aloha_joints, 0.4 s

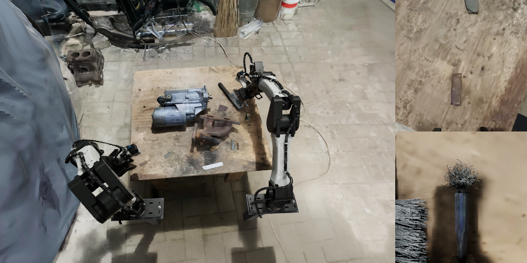R joints 2 141 118 -47 -11 -22, 553 -235 16, 33 20 -92, 43 -90 -4, 6. L joints 40 76 39 -63 34 106, 176 305 60, 26 -53 -81, -89 -46 1, 28. Camera -142 49 900, 48 -3 -87, -4 -100 1
[0.706, 1.326, 0.675, -1.095, 0.602, 1.857, 0.30, 0.028, 2.453, 2.058, -0.828, -0.190, -0.380, 0.07]

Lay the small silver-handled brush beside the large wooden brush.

[0.706, 1.326, 0.675, -1.095, 0.602, 1.857, 0.30, 0.028, 2.460, 2.042, -0.770, -0.172, -0.385, 0.00]
